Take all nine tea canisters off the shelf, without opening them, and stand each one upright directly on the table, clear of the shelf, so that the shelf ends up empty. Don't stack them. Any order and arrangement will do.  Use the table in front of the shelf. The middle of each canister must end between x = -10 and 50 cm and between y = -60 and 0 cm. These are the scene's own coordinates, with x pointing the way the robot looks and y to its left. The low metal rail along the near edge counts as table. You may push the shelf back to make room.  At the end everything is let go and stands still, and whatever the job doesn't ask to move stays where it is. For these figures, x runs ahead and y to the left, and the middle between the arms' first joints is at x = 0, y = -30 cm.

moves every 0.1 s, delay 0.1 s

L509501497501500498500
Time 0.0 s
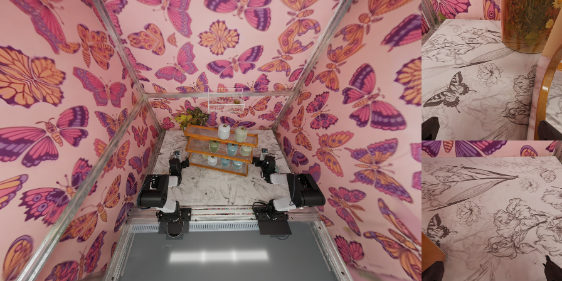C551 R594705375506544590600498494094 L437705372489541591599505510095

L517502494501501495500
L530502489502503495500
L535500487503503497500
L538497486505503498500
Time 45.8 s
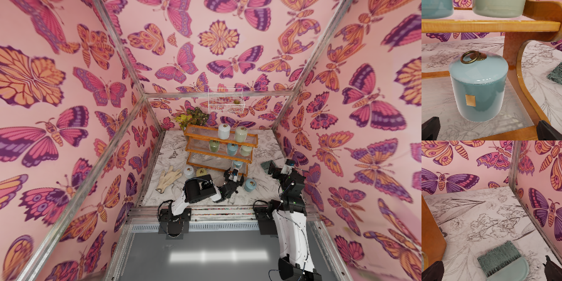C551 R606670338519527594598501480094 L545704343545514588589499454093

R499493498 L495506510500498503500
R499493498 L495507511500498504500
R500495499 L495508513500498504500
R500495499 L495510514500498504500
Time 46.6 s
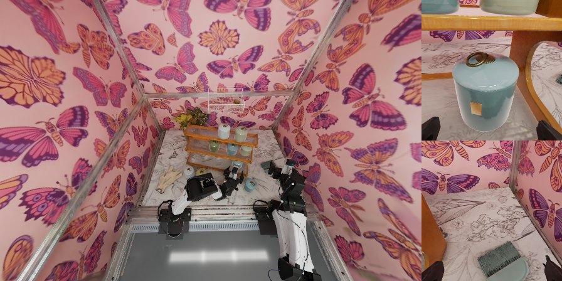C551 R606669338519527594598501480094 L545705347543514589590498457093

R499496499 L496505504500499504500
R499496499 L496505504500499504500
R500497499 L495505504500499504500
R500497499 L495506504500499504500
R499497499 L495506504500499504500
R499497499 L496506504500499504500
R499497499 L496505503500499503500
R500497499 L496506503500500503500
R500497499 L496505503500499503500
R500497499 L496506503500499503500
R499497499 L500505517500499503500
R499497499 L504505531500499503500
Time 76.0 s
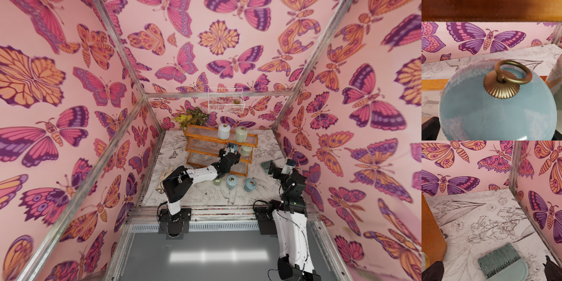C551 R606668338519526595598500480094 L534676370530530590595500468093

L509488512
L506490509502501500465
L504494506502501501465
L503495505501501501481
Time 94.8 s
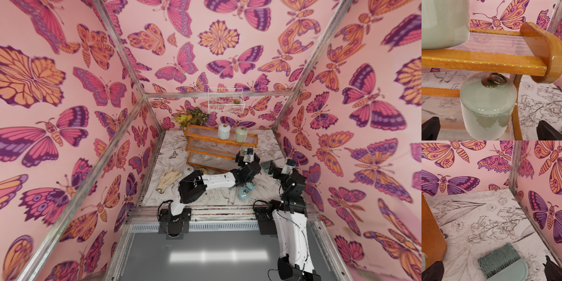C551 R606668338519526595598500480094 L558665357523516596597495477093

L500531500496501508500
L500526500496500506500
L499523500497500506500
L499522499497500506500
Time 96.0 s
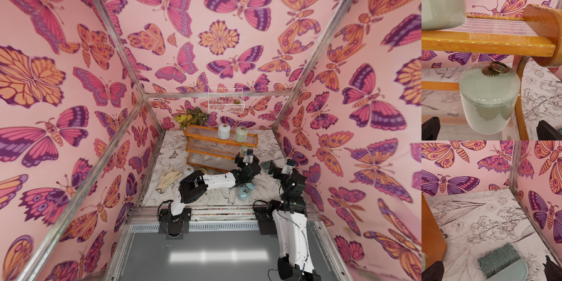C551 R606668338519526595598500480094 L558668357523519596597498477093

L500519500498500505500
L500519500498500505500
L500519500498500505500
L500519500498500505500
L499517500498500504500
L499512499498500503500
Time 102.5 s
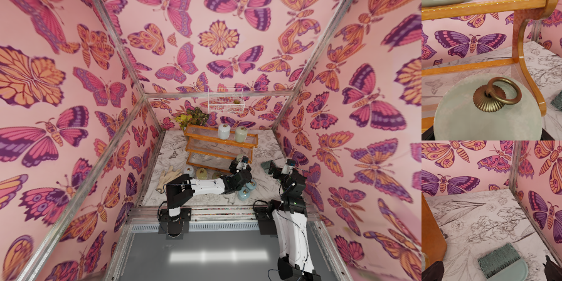C551 R606668338519526595598500480094 L547672344533525591592511464075

L484476472503502487490
L482480471503502487490
L477488466502503488490
L483485472502502489490
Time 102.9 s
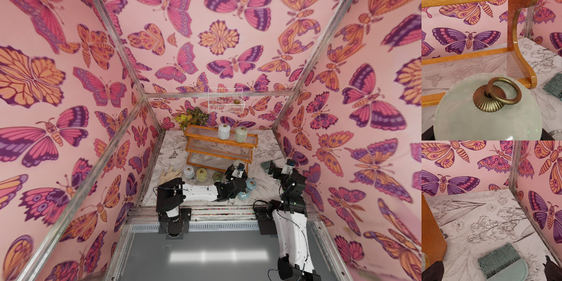C551 R606668338519526595598500480094 L541674333539524589590510458075

L484485473502503488490
L483488473502503487490
L478494469501503488490
L484491475501502488490
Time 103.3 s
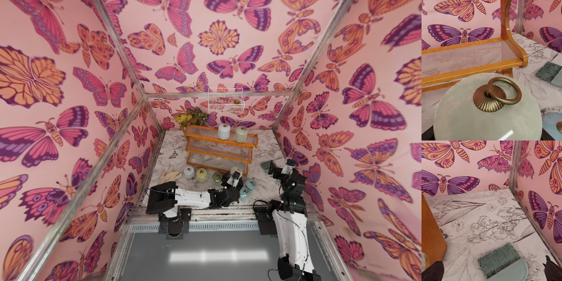C551 R606668338519526595598500480094 L535677323545524586587510452075

L484492477501502488490
L483496477501502488490
L479503473500504488490
L485498479500503489490
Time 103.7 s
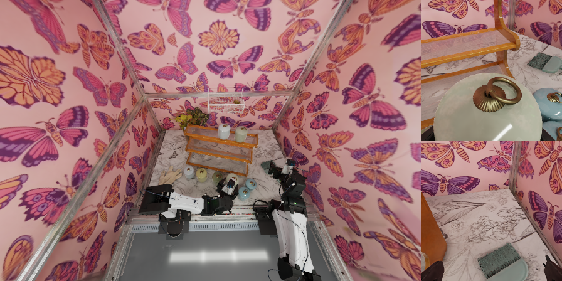C551 R606668338519526595598500480094 L529682315551523583584510446075

L487502485499502488490
L488507488499502488490
L485517486498503489490
L490510488498502489490
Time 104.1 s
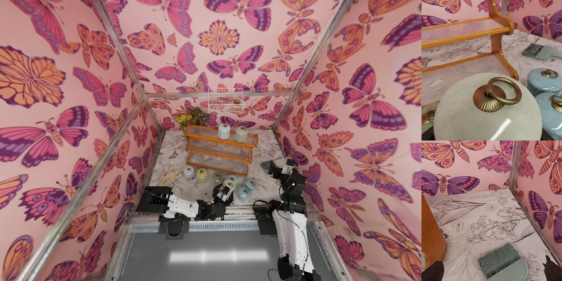C551 R606668338519526595598500480094 L524690309556522580580510441075

L496513494497501490490
L499518498496501490490
L498525500495501492490
L500518499495502492490
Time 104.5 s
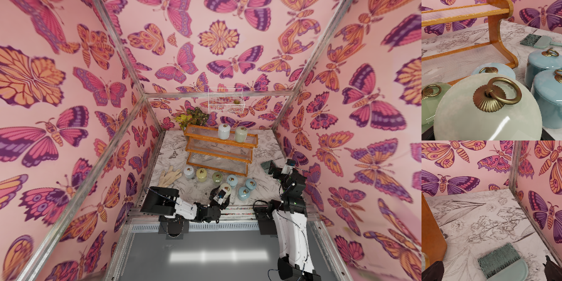C551 R606668338519526595598500480094 L520699307558524578578510439075

L504509500495501490490
L506504501495501489490
L505507502495500491490
L503508502496500492490
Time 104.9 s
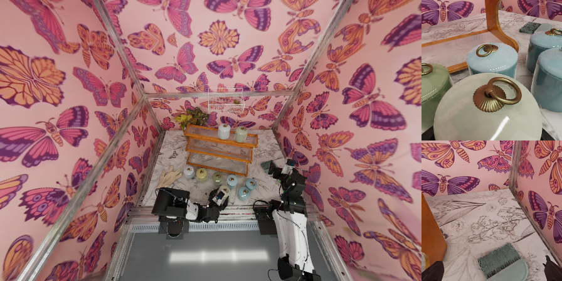C551 R606668338519526595598500480094 L519707307560526576577509437075

L503503501496500492490
L503501500497500492490
L503499501497499492490
L503501501497499493490
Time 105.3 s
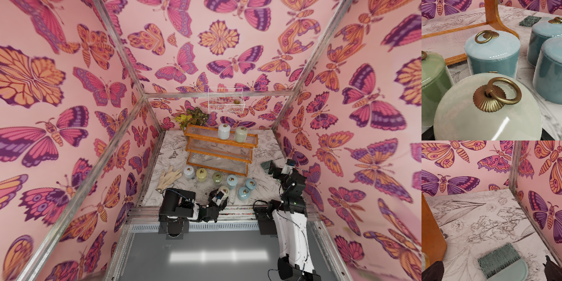C551 R606668338519526595598500480094 L519711307560528575576508436075

L502502501497499493490
L502501501497499494490
L501502501498499495490
L501504501498500497490
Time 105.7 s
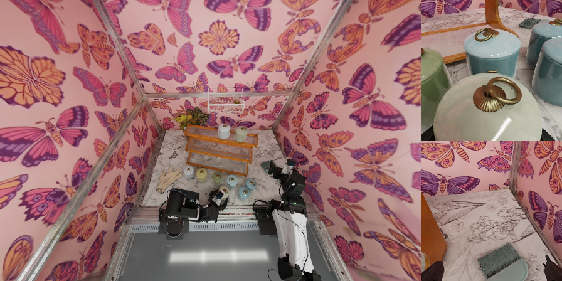C551 R606668338519526595598500480094 L519712307561527575577504436075

L501503501498500498490
L500503500
L500503500
L499503500
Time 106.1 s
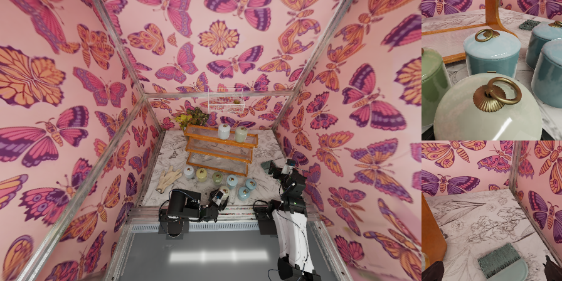C551 R606668338519526595598500480094 L520712307561526575577503436075

L499503500
L499503500
L499503500
L499503500
L500503500
L500503500
L500503500
L500503500
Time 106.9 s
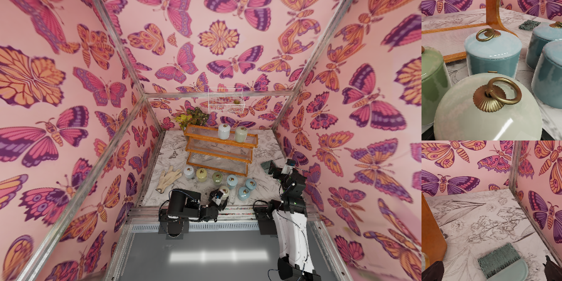C551 R606668338519526595598500480094 L520712307561526575577501436075

L500503499
L500500500
L500498500
L500498500500500500520
L500498500500500500520
L500498500500500500516
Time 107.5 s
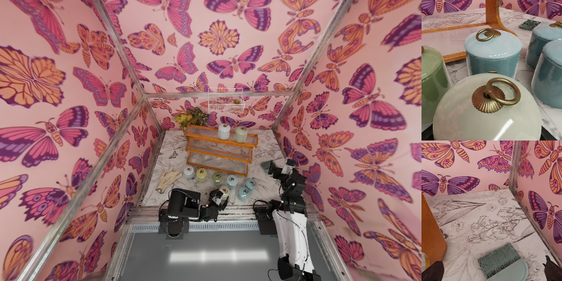C551 R606668338519526595598500480094 L520712307561526574577501436085

hold
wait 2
L498493497
L495487494501500500500
L492474493502500499500
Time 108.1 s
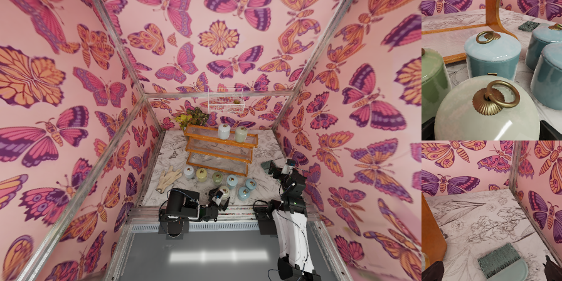C551 R606668338519526595598500480094 L520710307562526574577500436093

L489466493503499500500
L491462503502497503500
L493464513502495507500
L498466526500494511500
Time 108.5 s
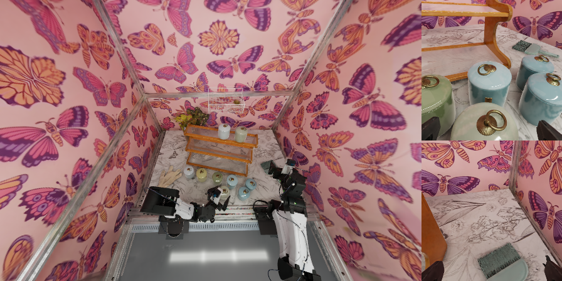C551 R606668338519526595598500480094 L518696306564519574577493436093

L501469536498494514500
L501470542496496516500
L503471542493498517500
L502472542492500518500
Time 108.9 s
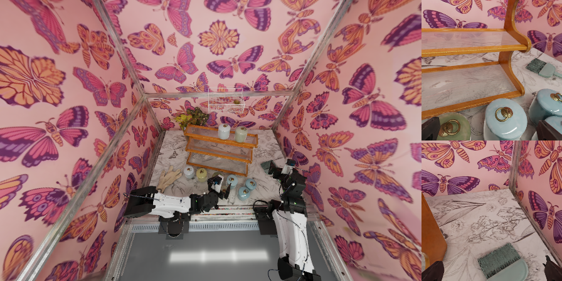C551 R606668338519526595598500480094 L519679320555522581584493445093

L502471541490500517500
L500472540489501516500
L500473541489501515500
L499476541488501515500
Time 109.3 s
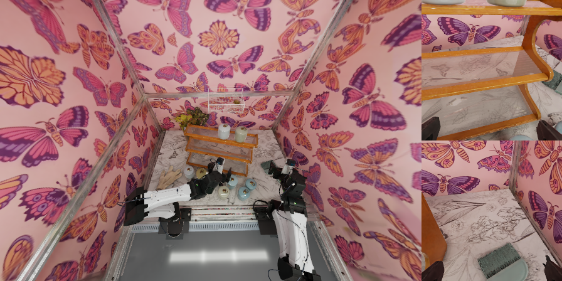C551 R606668338519526595598500480094 L518664337547532582588495452093

L498477541488501514500
L496475542489501512500
L495474542490501510500
L494476541492501509500
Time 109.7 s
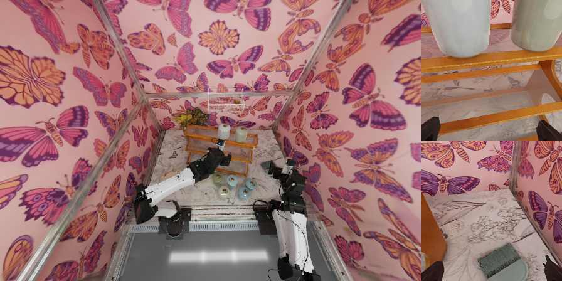C551 R606668338519526595598500480094 L517650354540542581590497457093

L494477540493501508500
L496485529494502507500
L498492520495503506500
L501501507496503506500
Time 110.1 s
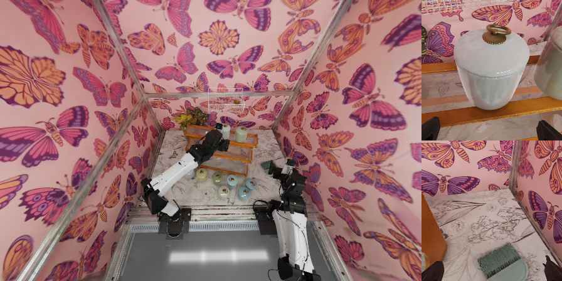C551 R606668338519526595598500480094 L514640368536547581592498460093

L503505502497503505500
L504505500498503504500
L504503501499502503500
L504501501
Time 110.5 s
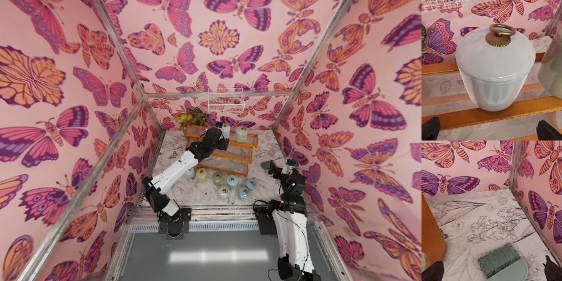C551 R606668338519526595598500480094 L513641369536550579591499459093

L504500502
L504500502
L505499502
L505499503
L504499503
L505499502
L504499502
L504499502
L511499516
L518498529
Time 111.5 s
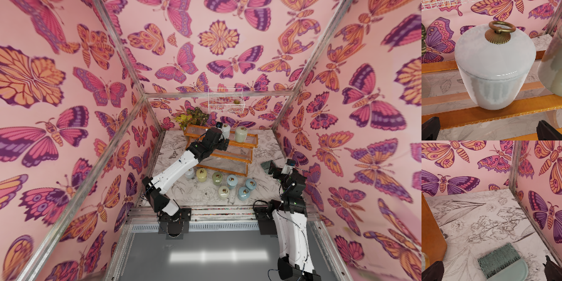C551 R606668338519526595598500480094 L513641369536551578591499459093

L517499527
L515502527
L514501523
L514495524
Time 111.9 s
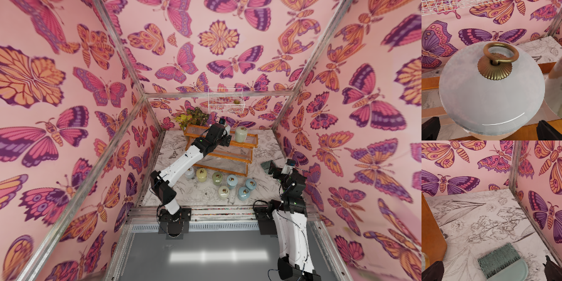C551 R606668338519526595598500480094 L517642377535551578591500459093

L512498521
L511502517
L508503511500502501465
L506502507500502501465
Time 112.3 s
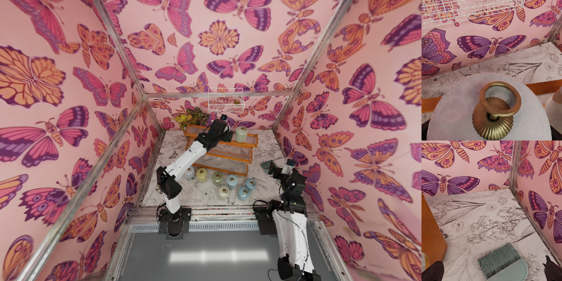C551 R606668338519526595598500480094 L520640383536550579591499459086

L504501504500502501481
L503501504500501501484
L504501504500501501484
L504501504500501501484
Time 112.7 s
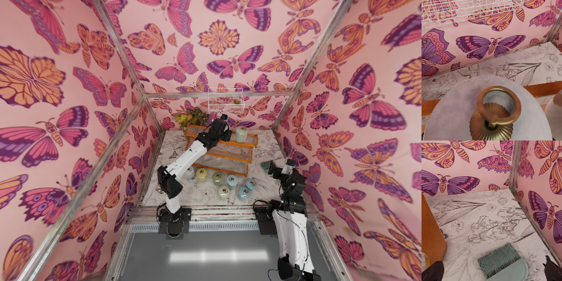C551 R606668338519526595598500480094 L521640384536551578591499458075

L503491503501501501490
L503480502503501500490
L503480502503501500490
L503481502504501499490
L503482503505501498490
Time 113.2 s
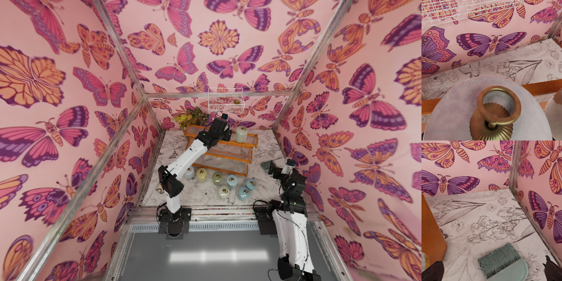C551 R606668338519526595598500480094 L520640383535553577591500458075

L504483504505501497490
L505482505506501497490
L505482505506501497490
L505482505506501497490
L505481505506501497490
L505482505506501497490
L505482505506501497490
L505482505506501497490
L505482505506501497490
L505481505506501497490
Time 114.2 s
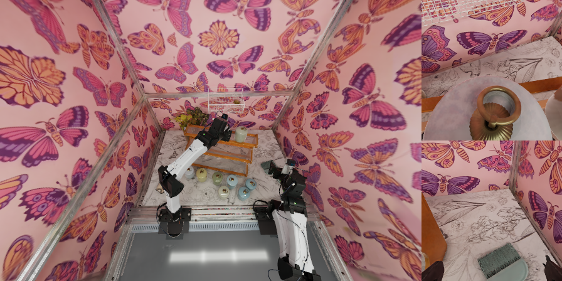C551 R606668338519526595598500480094 L520640383535554577591501458075

L505482505506501496490
L504485504505500496490
L504488503504500497490
L503488503504500497490
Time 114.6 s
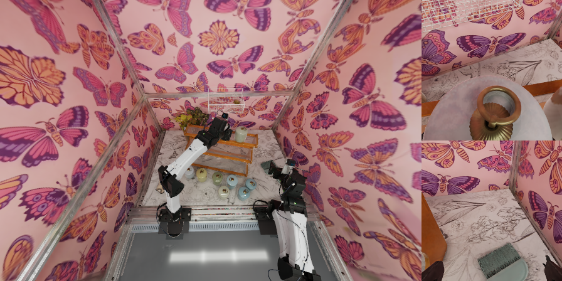C551 R606668338519526595598500480094 L520639383536553577590501457075

L503489503504500497490
L503480502504500497490
L503472500505500496490
L499470493505500496490
L495476485504500497490
L491487471
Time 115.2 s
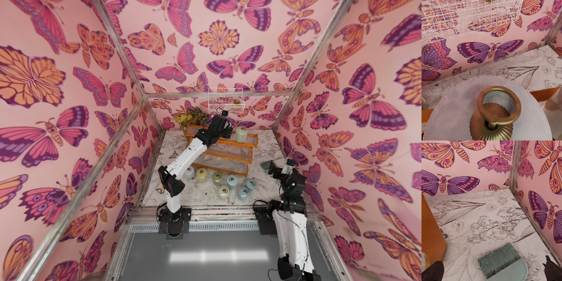C551 R606668338519526595598500480094 L521634384537550578590500457075

L485487458503499499490
L484484451504499497490
L484482452505498495490
L484488456505497494490
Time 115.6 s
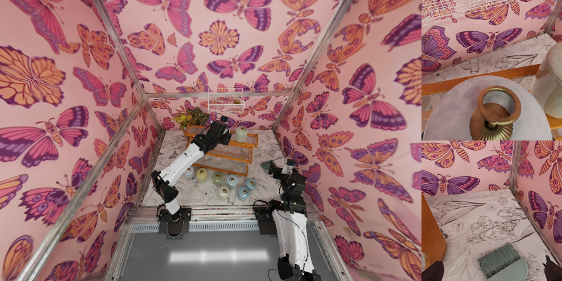C551 R606668338519526595598500480094 L518636372537553576589503455075

L485496461505496495490
L487505464505496495490
L488508466505496494490
L487509468505495494490
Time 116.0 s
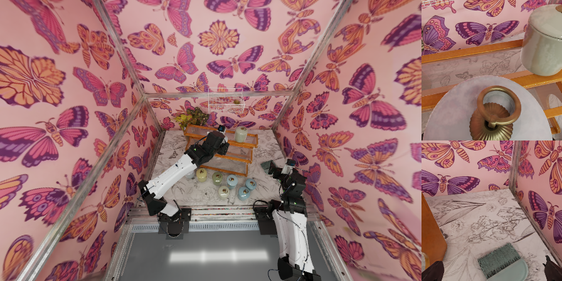C551 R606668338519526595598500480094 L514640358537553576589504455075

L490499480505495493490
L491499482505495493490
L491505481505495493490
L489515474505496494490
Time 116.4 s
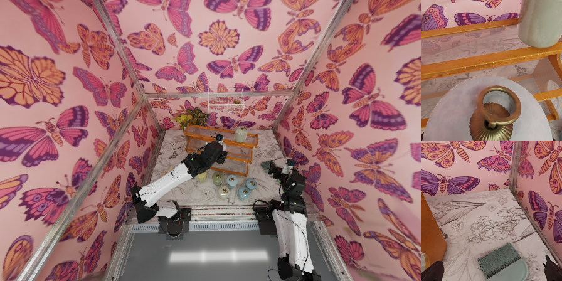C551 R606668338519526595598500480094 L511646349536553577589503455075

L492508480504496494490
L492507483504496493490
L491508484505495493490
L488519478504496494490
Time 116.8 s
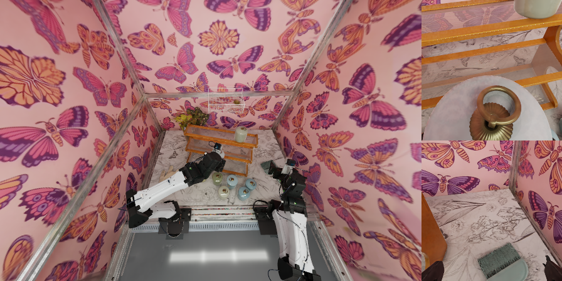C551 R606668338519526595598500480094 L509654341537552577589503455075

L491511483504496495490
L492511485504496494490
L492512485504495493490
L489522479504496494490
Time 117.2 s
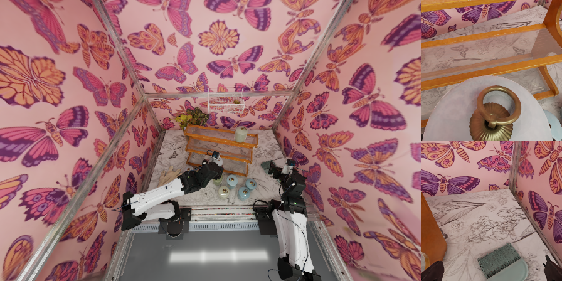C551 R606668338519526595598500480094 L506662334538552577589504454075

L490514486503496495490
L490514488504495494490
L491515487504495494490
L489525482504496494490
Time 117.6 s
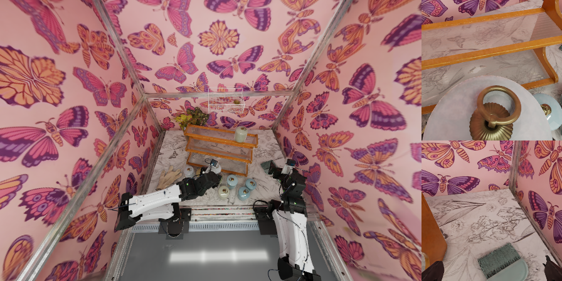C551 R606668338519526595598500480094 L504670327539552576588503453075

L491517487503496495490
L490517490503495495490
L491517489504495494490
L489527484504496495490
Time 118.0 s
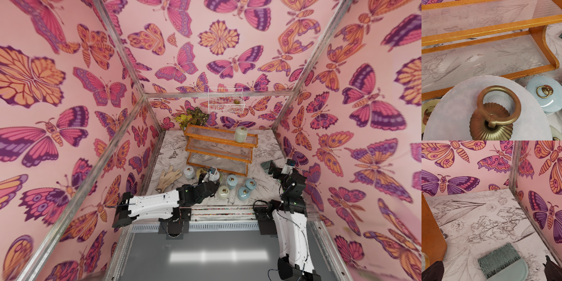C551 R606668338519526595598500480094 L502679321540552576587503452075

L490519489503496496490
L490519492503495495490
L491520493503495494490
L488530489504496495490
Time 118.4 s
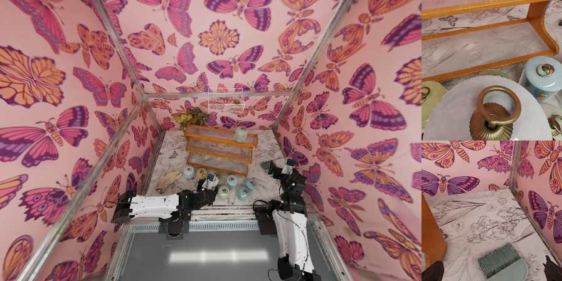C551 R606668338519526595598500480094 L500688316542551575587503450075

L490522493503496496490
L491522495503496495490
L493520497503495494490
L491527496503496496490
